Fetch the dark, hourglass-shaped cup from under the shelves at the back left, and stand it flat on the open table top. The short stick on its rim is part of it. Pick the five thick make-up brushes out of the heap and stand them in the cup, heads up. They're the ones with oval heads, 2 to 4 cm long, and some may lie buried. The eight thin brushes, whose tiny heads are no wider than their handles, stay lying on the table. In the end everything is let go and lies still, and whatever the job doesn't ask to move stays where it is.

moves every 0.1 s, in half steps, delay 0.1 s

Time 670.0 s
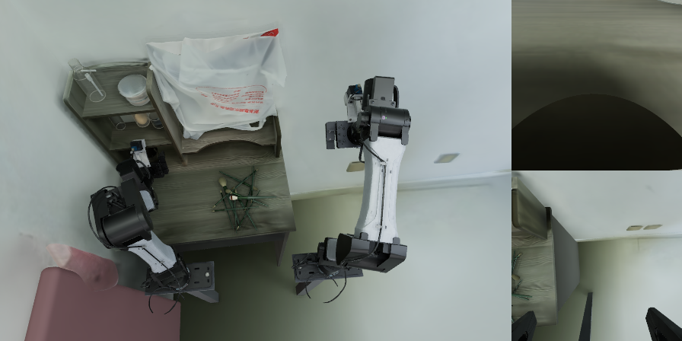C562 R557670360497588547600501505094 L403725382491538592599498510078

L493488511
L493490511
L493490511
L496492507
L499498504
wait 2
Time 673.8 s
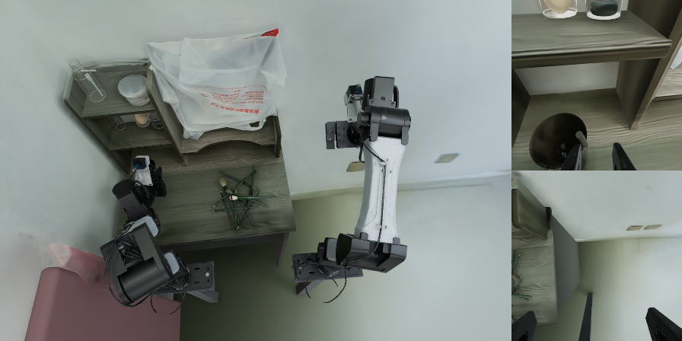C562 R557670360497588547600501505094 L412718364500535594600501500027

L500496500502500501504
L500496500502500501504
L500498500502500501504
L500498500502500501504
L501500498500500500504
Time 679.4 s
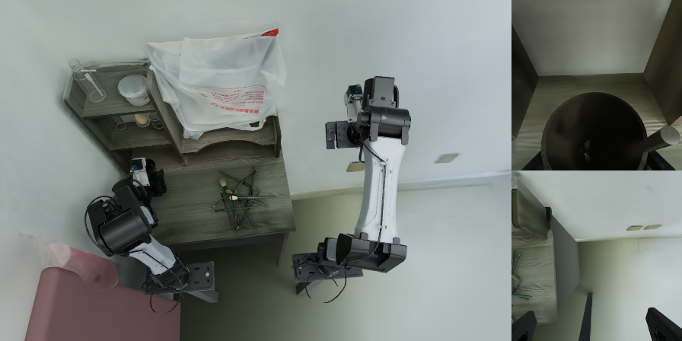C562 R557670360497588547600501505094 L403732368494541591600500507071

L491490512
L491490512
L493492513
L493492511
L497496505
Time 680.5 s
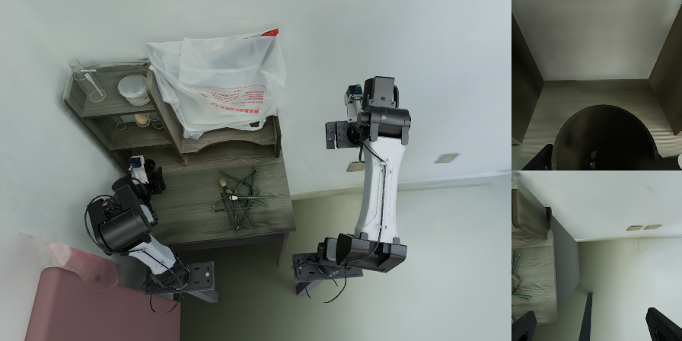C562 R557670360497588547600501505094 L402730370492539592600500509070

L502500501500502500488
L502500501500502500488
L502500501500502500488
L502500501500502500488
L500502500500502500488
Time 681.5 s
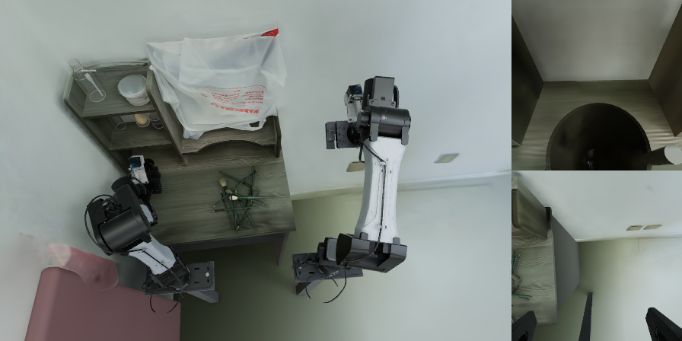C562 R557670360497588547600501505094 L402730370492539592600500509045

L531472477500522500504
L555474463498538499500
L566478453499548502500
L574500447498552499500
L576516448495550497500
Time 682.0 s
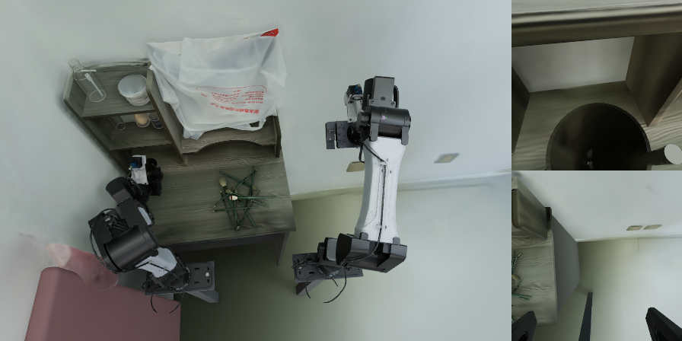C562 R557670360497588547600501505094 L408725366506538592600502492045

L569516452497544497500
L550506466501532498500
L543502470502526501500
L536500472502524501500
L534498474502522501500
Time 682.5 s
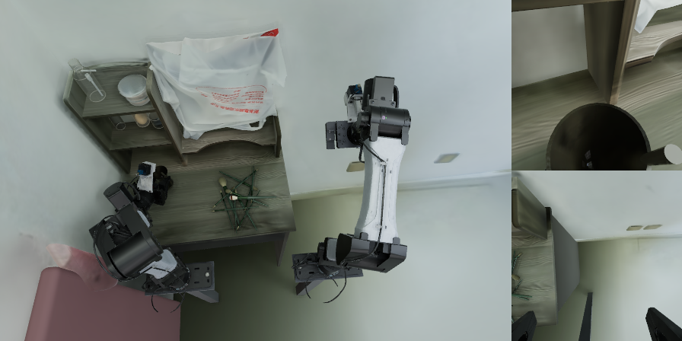C562 R557670360497588547600501505094 L417727361526540588596500471045

L529498475502520499500
L528496479502518499500
L526494480502516499500
L524492481502516499500
L519492484504514501500
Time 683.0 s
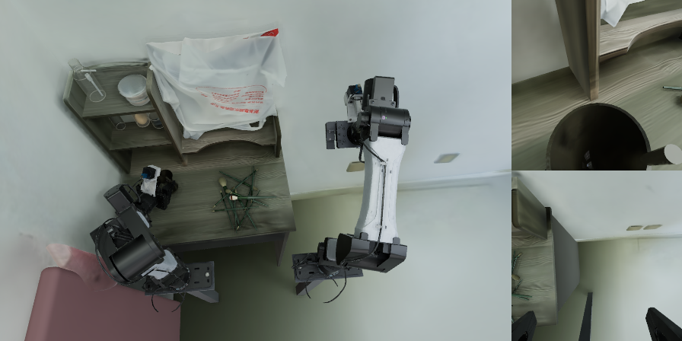C562 R557670360497588547600501505094 L421728357535541584592499462045

L513492489504510501500
L508488494504506501500
L505486497506504500500
L502486499506504500500
L502486499506504500500
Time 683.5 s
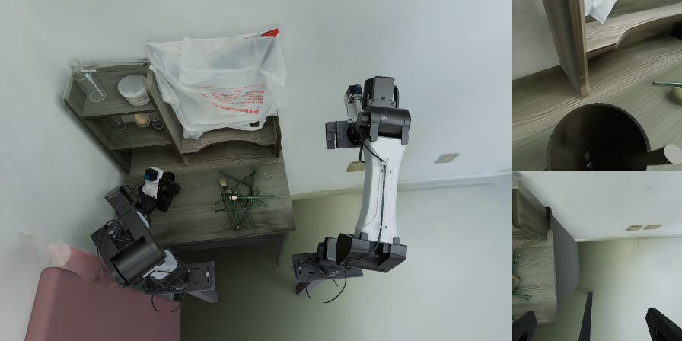C562 R557670360497588547600501505094 L423728356538541583591498458045

L502488499
L502492501
L500496500
hold
hold
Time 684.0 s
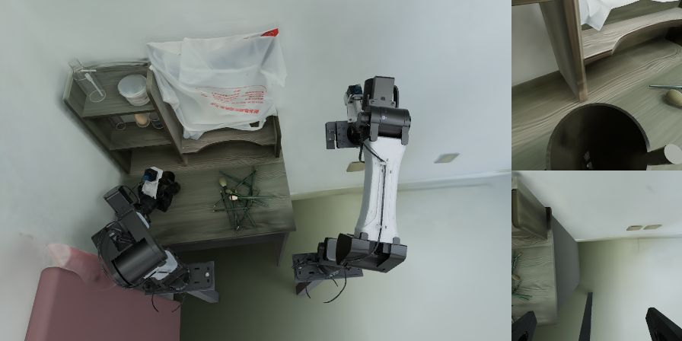C562 R557670360497588547600501505094 L423727356540539583590500457045

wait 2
L500510500
L501516498
L501522498
L503526497
L503528495
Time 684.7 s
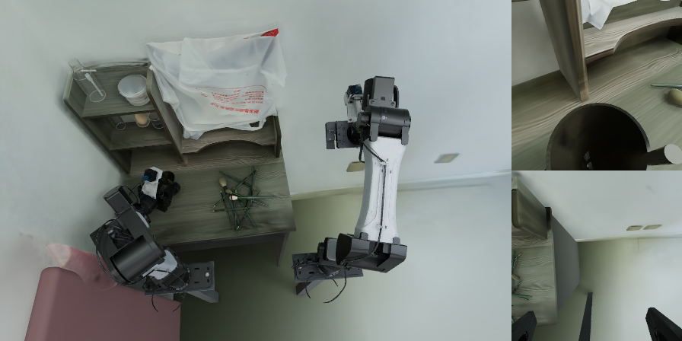C562 R557670360497588547600501505094 L423728356540539583590500457045

L506524493
L503516495
L503508497
L503508497
L503508497
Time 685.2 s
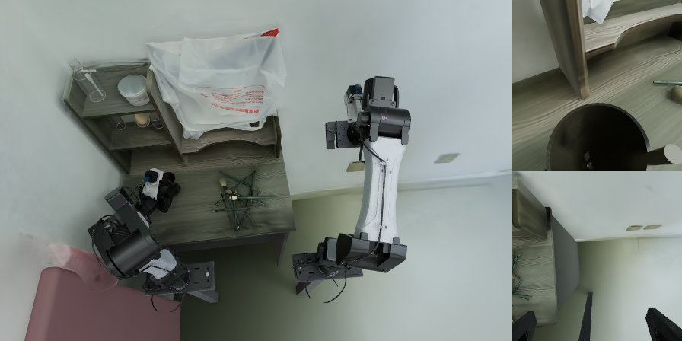C562 R557670360497588547600501505094 L423729356540538583590500457045

L503508497
L503508497
L503508497
L503508497
L503508495
L503508495
L503506497
L501504498
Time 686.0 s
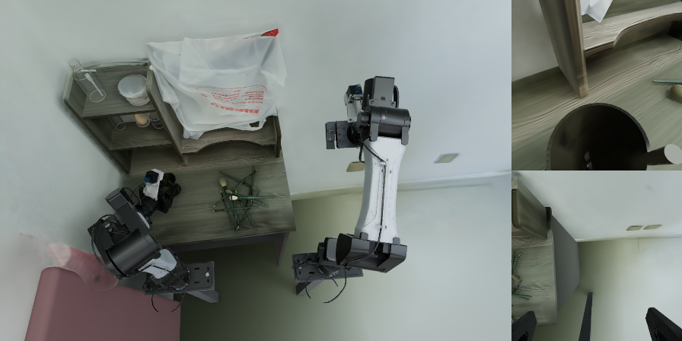C562 R557670360497588547600501505094 L423730356540539583590500457045

hold
hold
R476518496495486495460 L501502498498500499533
R451536489490472489460 L500502500498500499533
R453536490490472489460 L500502500498500499521
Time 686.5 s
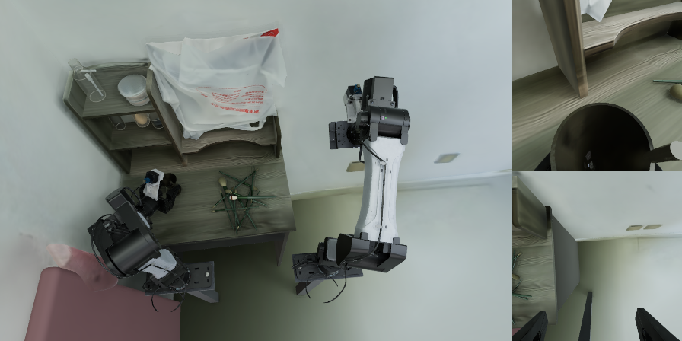C562 R555672360496589545600501508066 L423730356540539583590500457067

R452536487493468488467 L495478486
R450534487493466486476 L488456474
R457528489495472486492 L487452478
R451532489493468486500 L490442477496498501500
R451536489494466484500 L494448469488494497500
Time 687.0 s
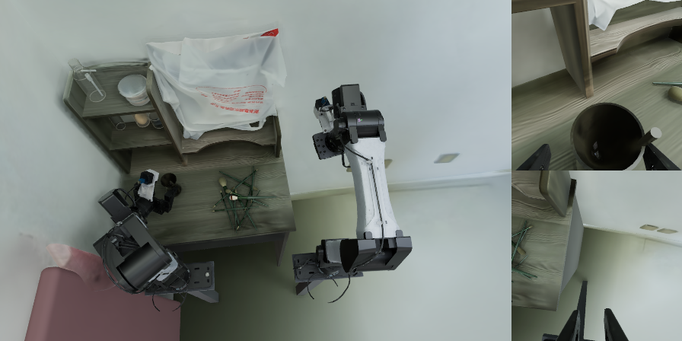C562 R543680357492593537595497530022 L420725353537539584591502459077

R459532489493470486500 L495458472486494496500
R456538488493468486500 L490450468484488498500
R451542491491466485500 L489452464476484496500
R458538493491470487500 L488462468478486498500
R455542492489468487500 L485452465473480501500
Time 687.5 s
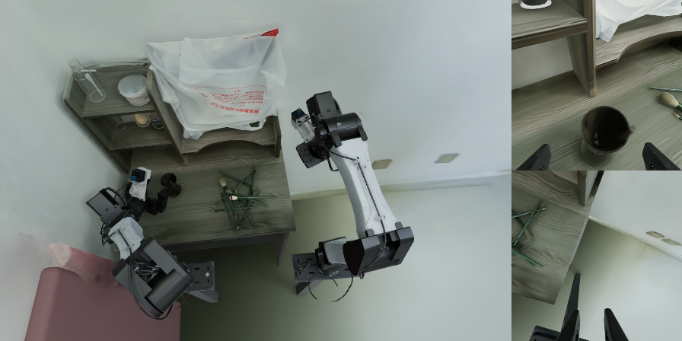C562 R533687355491595530586492550022 L418714348532543584594500465077

R453546492490466485500 L483454456467474500500
R457540491491470485500 L484458460471476501500
R451544489490466485500 L481450456469474500500
R451546491490466485500 L480454451464470497500
R459540489491470485500 L483460456468474498500
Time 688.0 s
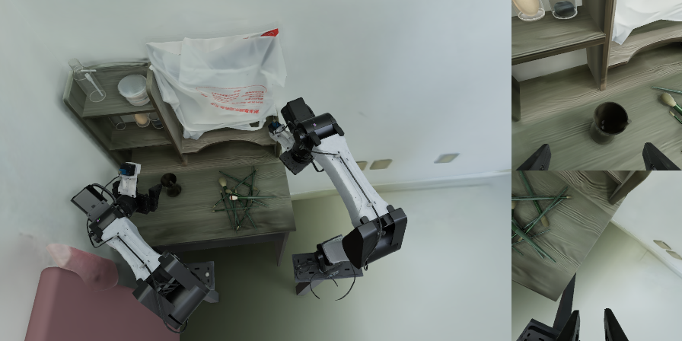C562 R523694353493597522573490567022 L414703343520555581597499477077

R456546488490468485500 L484450452467472500500
R454546488490464485500 L483450446463468498500
R457542489490468485500 L484456452469472498500
R454546486488466484500 L482452450467470500500
R452548485488464482500 L481454445464466497500
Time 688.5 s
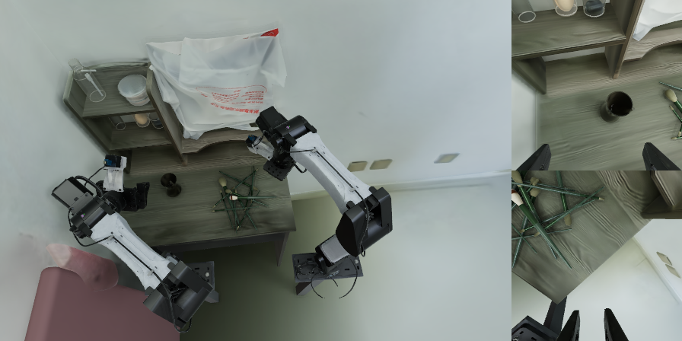C562 R512702351496599515557490582022 L409691337507567574600499492077

R460540487490468485500 L484456452468470498500
R456540486490466485500 L480450449469468500500
R451540489490464485500 L481454441464466497500
R455530490491468487500 L483458448469470498500
R453530492490466489500 L492476461478478498500
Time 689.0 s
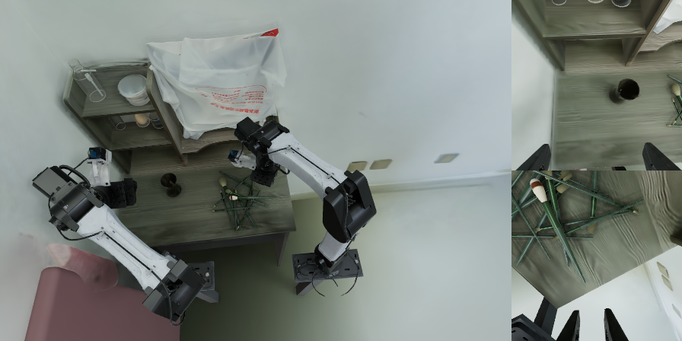C562 R502711349502600506537493593022 L404680330495578563600500508077

R459526491492468490500 L504500468484486498500
R457526491492468490500 L504506476488490497500
R469520492494476490500 L502500484492492500500
R477518494494478490500 L501496488496494501500
R482514497494480492500 L501494490496494501500
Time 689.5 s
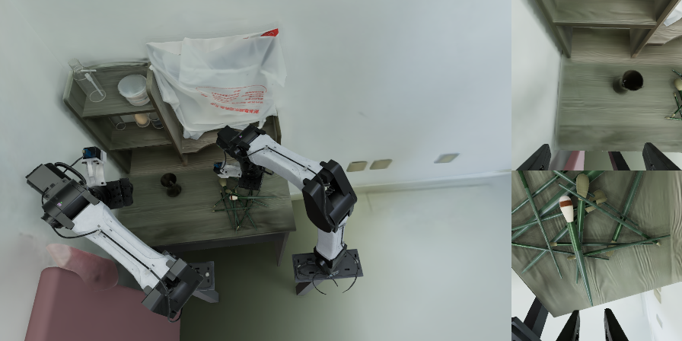C562 R494717347506600502520497598022 L404679327493582556599499514077

R483514495494480492500 L500494494
R485514494494482492500 L499492496
R486512492494484492500 L501496498
R485510494494486492500
R487510493494486492500
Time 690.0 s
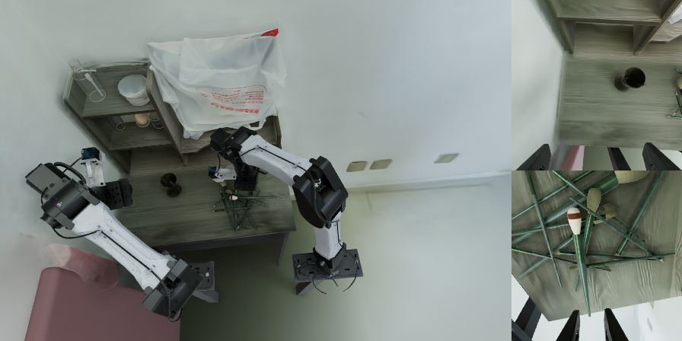C562 R490720347508600501511498599022 L404678326491583554599500517077

R490510491494486490500
R496506491494488492500
R500502492496492493500
R506500491496494493500
R506500491496494493500
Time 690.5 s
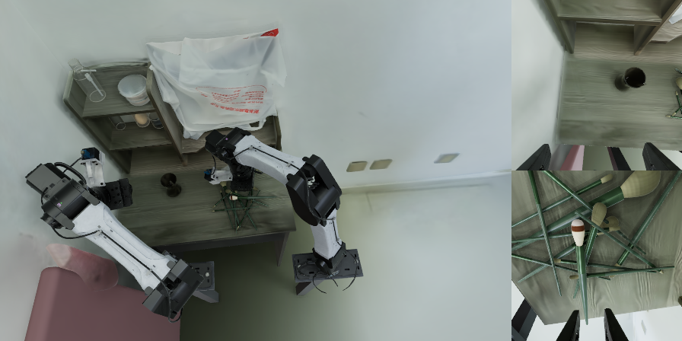C562 R487721348509600500507499600022 L404678326491583554599500517077

R507500489496496493500
R506500491496496493500
R506500491496496493500
R508502492497498495500
R506502493
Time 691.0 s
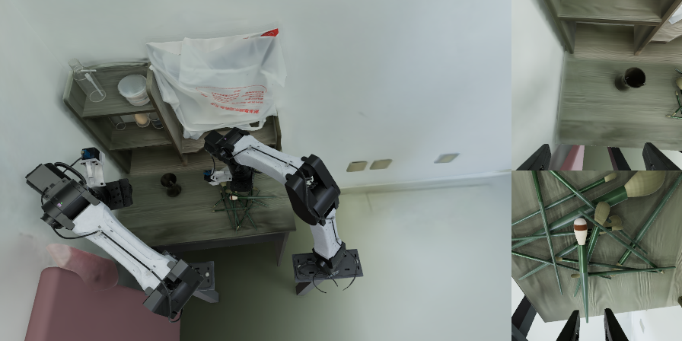C562 R488721347511599500505500600022 L404678326491583555599500517077

R505500495
R503500497
hold
hold
hold
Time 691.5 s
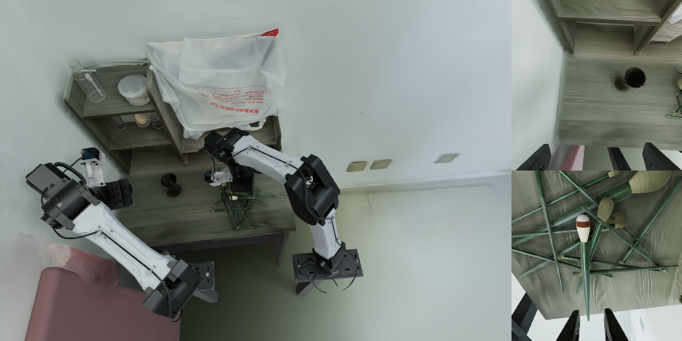C562 R488721347512599499505500600022 L404678326491583555599500517077

R494522490
R489542480
R488540482
R488540497
R491538510505504505500
R494542513503504505500
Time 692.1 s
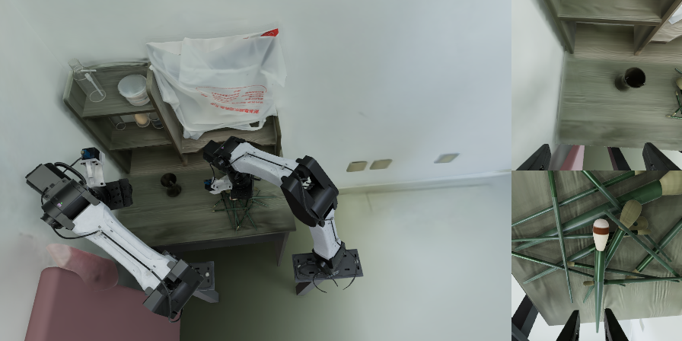C562 R488727343514599498502502600022 L404678326491583555599500517077

R495540511503504505500
R493536513503504505500
R493534511503504505500
R493528511
R495526509
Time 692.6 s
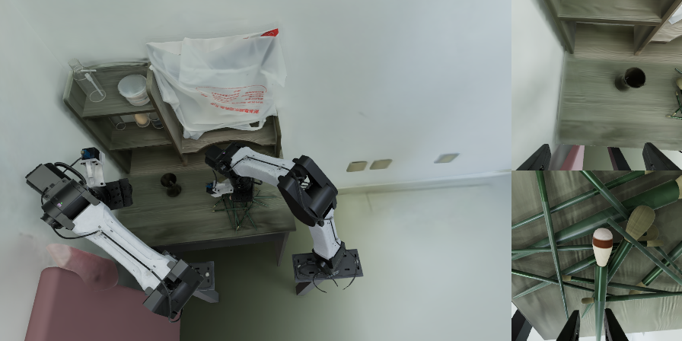C562 R488733343513599499502501600022 L404678326491583555599500517077

R495526509
R498528508
R498524508
R495518509
R493512511
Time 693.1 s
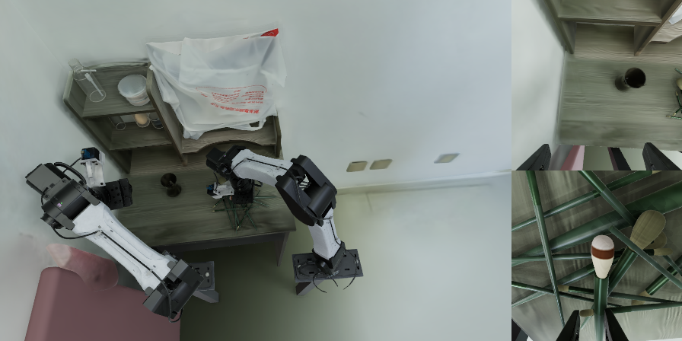C562 R488736343513599499502501600022 L404678326490583555599500517077

R495510509
R495508509
R495506509
R495506509
R496506507
R497504505
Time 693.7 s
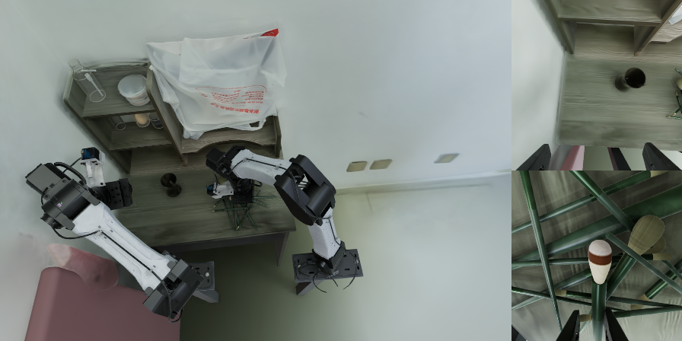C562 R488737343513599499502501600022 L404678326490583555599500517077

R499502504
hold
hold
hold
hold
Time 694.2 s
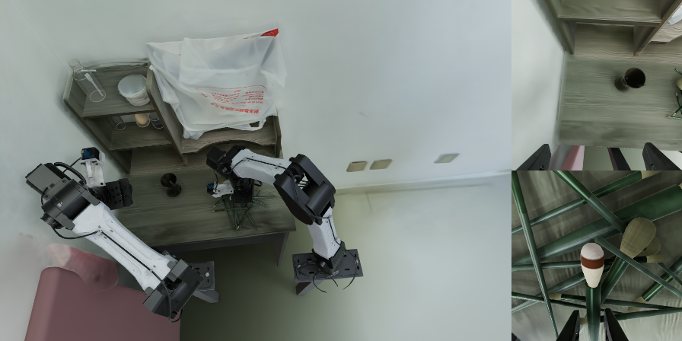C562 R487737344512599500504500600022 L404678326491583555599500517077

hold
R500500500499500498494
R500500500499500498494
R500500500498500499489
R498496499500500500490
R498494499500500500492
R498494499500500500494
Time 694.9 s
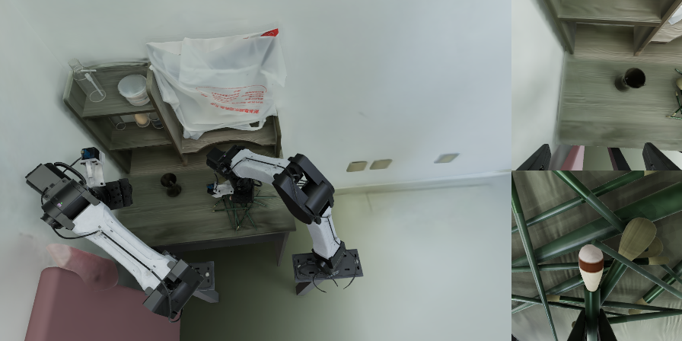C562 R488738344513599499504500600010 L404678326491583555599500517077

R498494499500500500495
R499496498500500500495
R501476498501500511504
R501456498500500523500
R488436499500498537500
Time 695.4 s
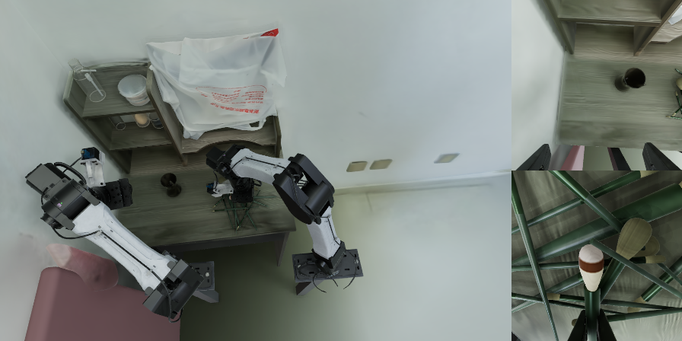C562 R488737344512599499504500600010 L404678326491583555599500517077

R477424502501498550500
R454430502500494556500
R437442502499492558500
R427450503497492559500
R422450506496492561500
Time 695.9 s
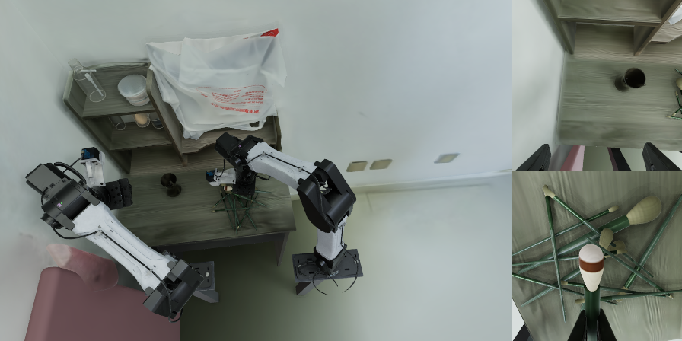C562 R483724346486599499506501600010 L404678326491583555599500517077

R419442509498492564500
R416438511499492566500
R414432510500492568500
R414430510502492569500
R414426512502494569500
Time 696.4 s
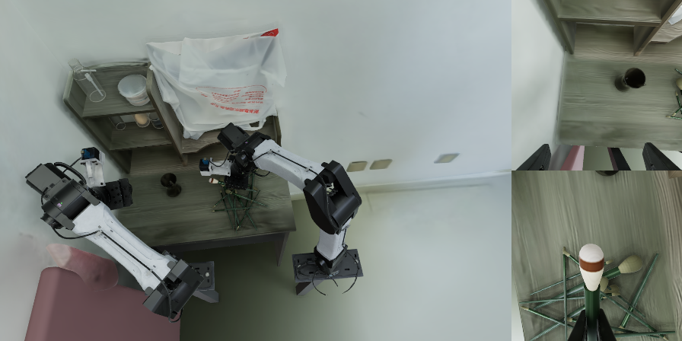C562 R471717348455589496504507600010 L404678326491583555599500517077

R414422512502494569500
R415420515502496569500
R418418513502496569500
R424416513503496567500
R428414514506494564500
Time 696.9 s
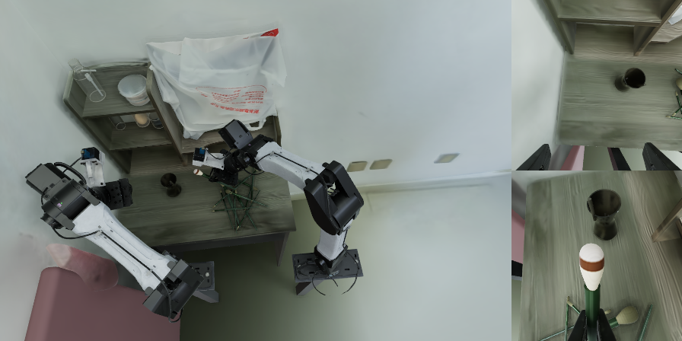C562 R458710350429571494501510599010 L404678326491583555599500517077

R434416514506494562500
R436420514507494560500
R443428512506496555500
R446432510505496551500
R448438509504494549500
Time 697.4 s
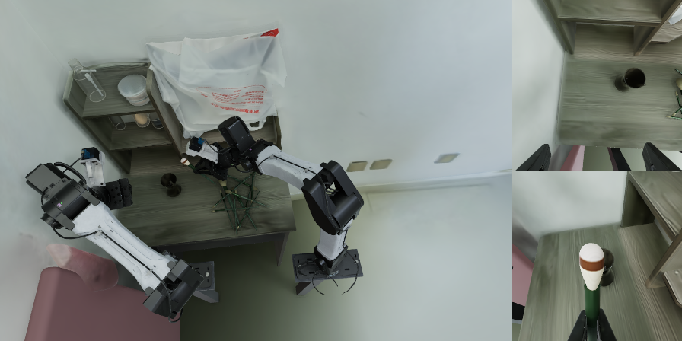C562 R448700353412547495499510599010 L404678326491583555599500517077

R450444509504494547500
R451448504505494545500
R452448500507494545500
R453444496507492545500
R455442496507492545500
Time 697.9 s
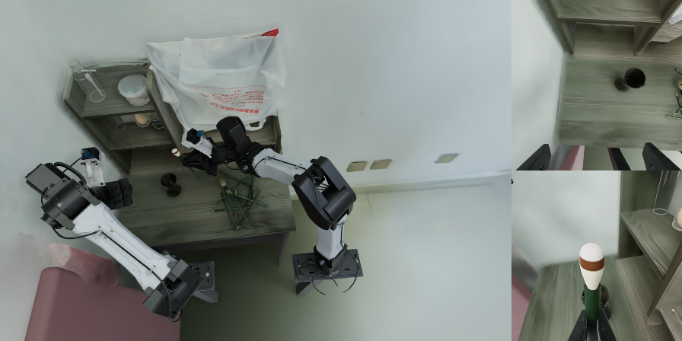C562 R439695356404528495498512599010 L404678326491583555599500517077

R457442497507494543500
R459440497507494543500
R471448492509494536500
R482452491511496528500
R492454492513496522500
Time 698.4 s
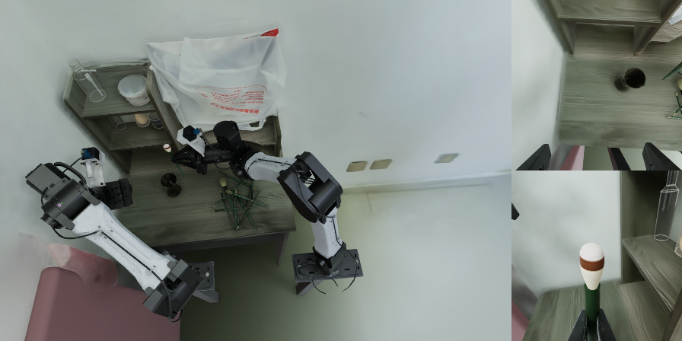C562 R432691357401511494496513599010 L404678326491583555599500517077

R494460490512496518500
R496468491510496515500
R496472491511496513500
R496476491510496511500
R498484493508498508500
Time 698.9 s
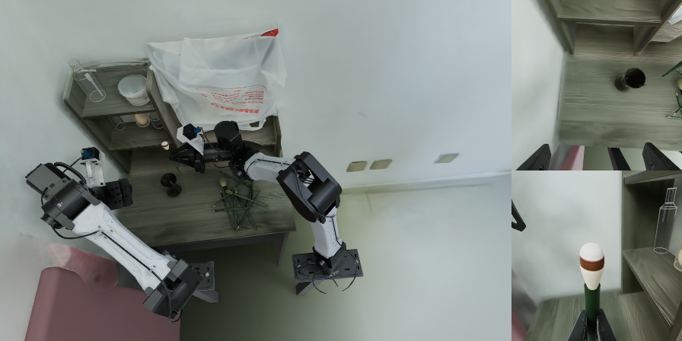C562 R432687357400506493494510599010 L404678326491583555599500517077

R499490496505498505500
hold
hold
R502506501
R501508502
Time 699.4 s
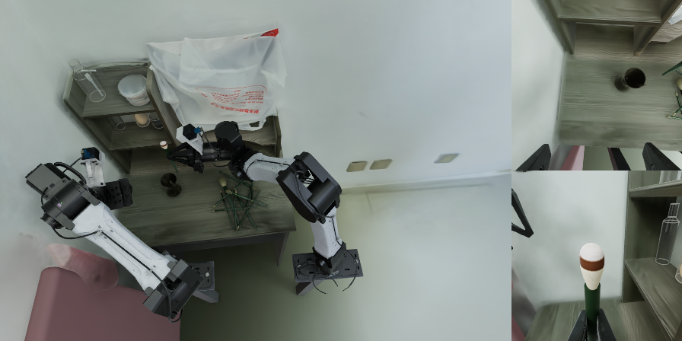C562 R431685356400502492492506599010 L404678326491583555599500517077

R501508502
R501508502
R501508502
R502506501
R502506501
R501504502
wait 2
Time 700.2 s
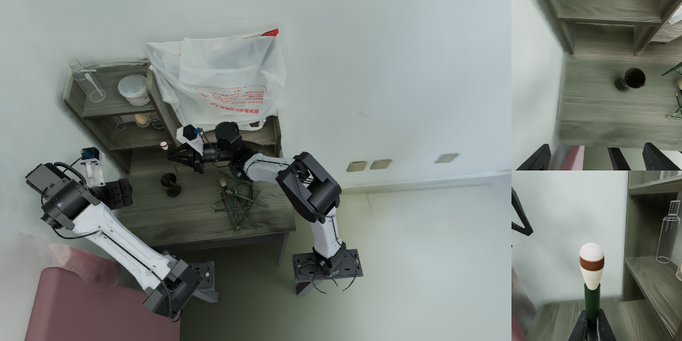C562 R431685356400503492492507599010 L404678326491583555599500517078

R470508502501502498500
R441512505502504499500
R445508506
R443506504505504503500
R449502505508504508500
R460520512506504508500
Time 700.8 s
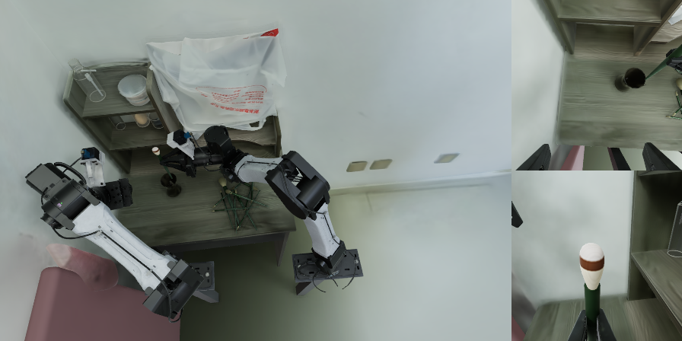C562 R424691355401505491491510599010 L404678326491583555599500517078

R473538509504504507500
R485542509503504505500
R491536510502504507500
R494528507503504505500
R497524505501504504500
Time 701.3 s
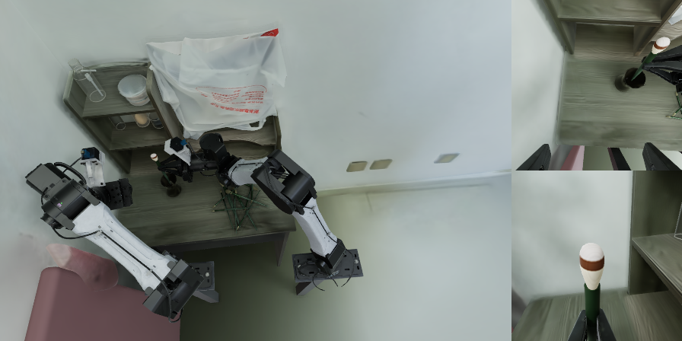C562 R419703356401506491491511599010 L404678326491583555599500517078

R497520505
R497514505
R497512505501504504500
R497510505
R497508505501504502500
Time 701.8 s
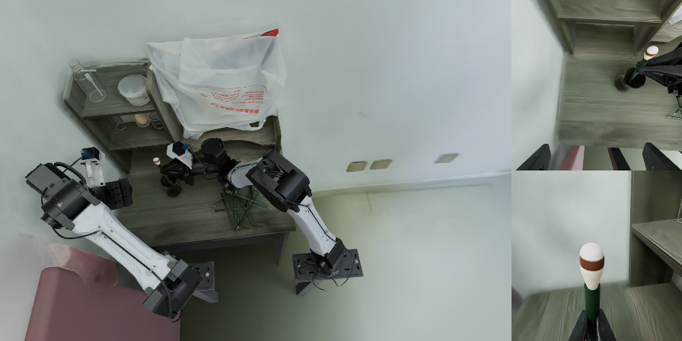C562 R419709356401506491491512599010 L404678326491583555599500517078

R497510505
R497508505502504501500
R498502508
R498496508
R498494508
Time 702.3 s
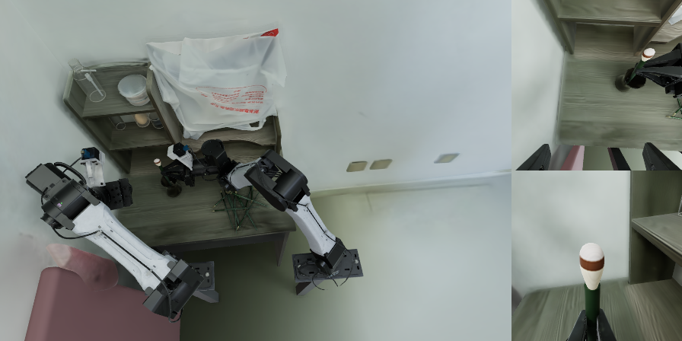C562 R419711356401506491492513599010 L404678326491583555599500517078

R498494508
R498496508
R498496508
R498496508
R498496506
R498494506
R499494504
R497496503
R498496501
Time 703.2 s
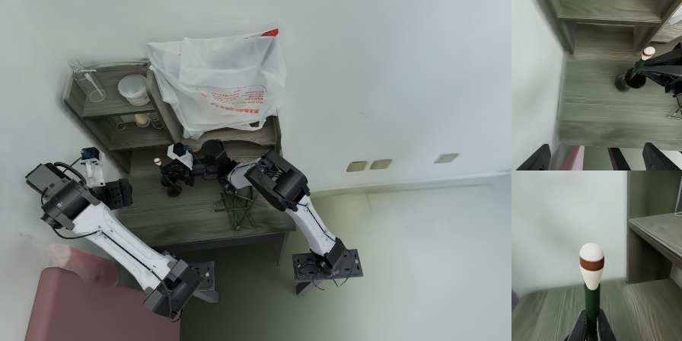C562 R419711357401506492493513599010 L404678326491583555599500517078

R498496501
R498494499
R498494499
R499494502
R500496500
R500496500
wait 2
R500498500499498502514
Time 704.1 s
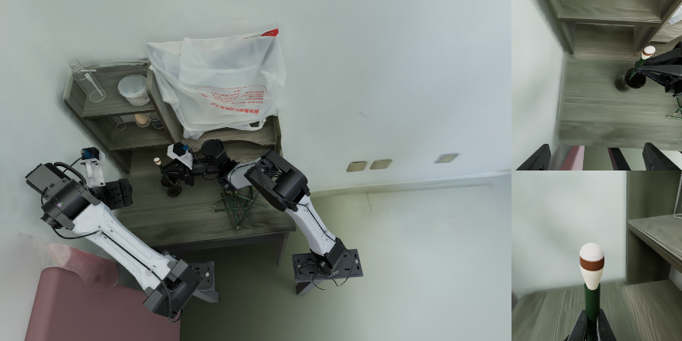C562 R419710357400506492493512599010 L404678326491583555599500517078

R500498500499498502511
R500500500500498500507
hold
R499504498
R501504498
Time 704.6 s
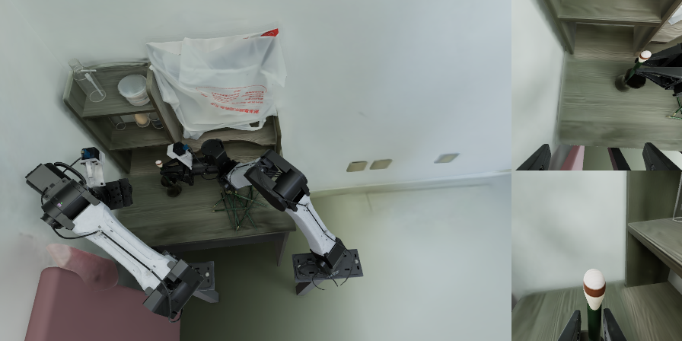C562 R419710357400505493493511599021 L404678326491583555599500517078

R529498499
R560492501497500495500
R566492501497500495500
R577480498498504483500
R577472490501504471500
R579484475501504457500
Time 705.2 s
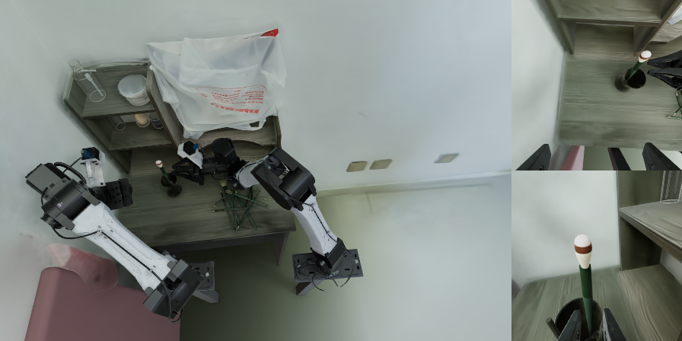C562 R428712359401512494496515599021 L404678326491583555599500517078

R577502475499506450500
R577532475495508441500
R583556476488512435500
R587564476487514430500
R589552478491514433500
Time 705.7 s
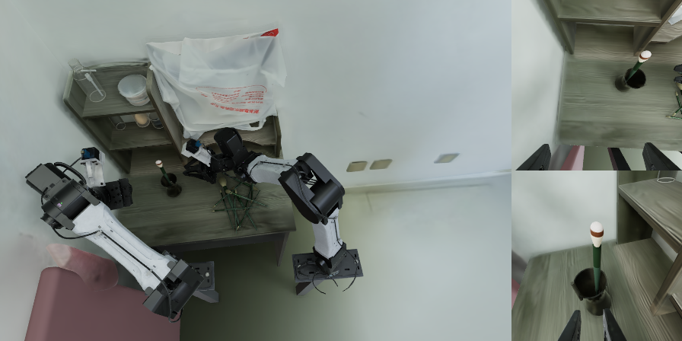C562 R440710356407538498504515599021 L404678326491583555599500517078

R588536480495512434500
R588524482496512437500
R589522478496512437500
R592524475494512436500
R594524473494512436500
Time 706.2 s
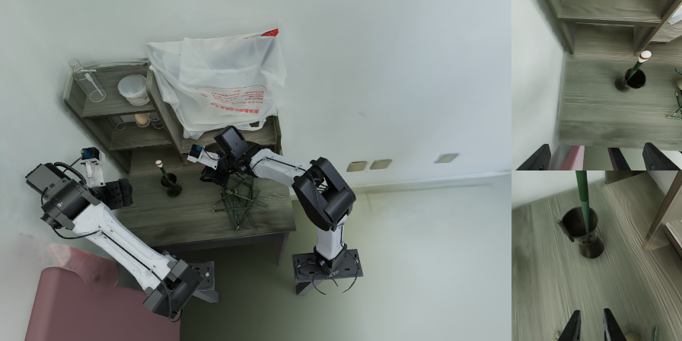C562 R453717354427569502517514597021 L404678326491583555599500517078

R593520471494510436500
R592518466496510437500
R592516465494508436500
R592518466493508440500
R587516469494508445500
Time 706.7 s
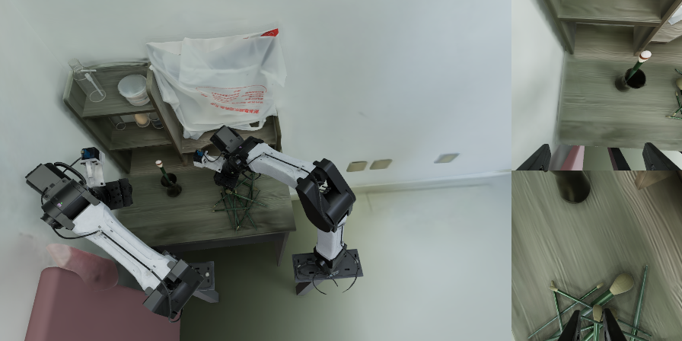C562 R465720352455589505528509596021 L404678326491583555599500517078

R578520473492508450500
R559520474493506463500
R552518477492506467500
R547512477493506471500
R543510480495506474500
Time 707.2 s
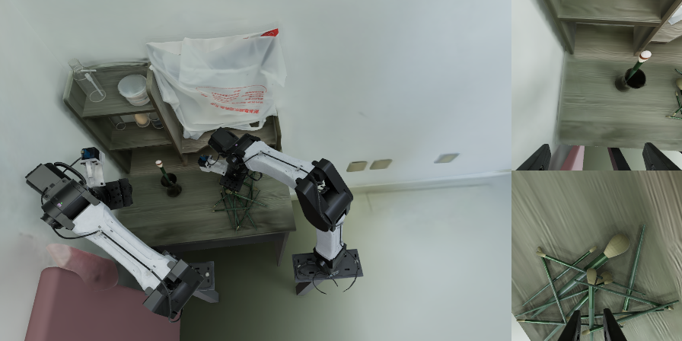C562 R474722350476597505532503595021 L404678326491583555599500517078

R541508480495504474500
R539508479495504474500
R539506479494504476500
R537506479494504478500
R532504482494504482500
